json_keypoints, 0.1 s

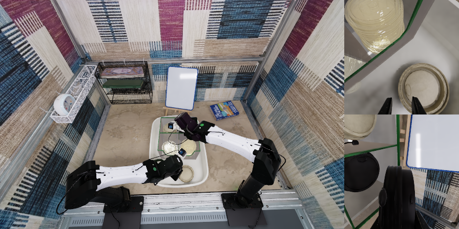R 365 -56 216, 80 -6 -60, 60 -5 80, 27. L 160 15 96, 43 -46 -77, -70 -71 3, 25. Camera -138 43 891, 64 0 -77, -3 -100 -2
{"right": {"points": [269.7, -49.4, 287.9, 351.0, -55.0, 196.8, 379.4, -57.4, 234.4]}, "left": {"points": [107.5, 70.2, 188.4, 143.6, -1.3, 96.3, 175.4, 30.7, 94.9]}}

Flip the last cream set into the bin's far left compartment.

{"right": {"points": [269.0, -49.5, 285.9, 354.2, -56.5, 200.0, 374.4, -58.1, 226.8]}, "left": {"points": [107.1, 67.5, 181.9, 142.4, 0.4, 86.1, 174.5, 32.6, 86.2]}}
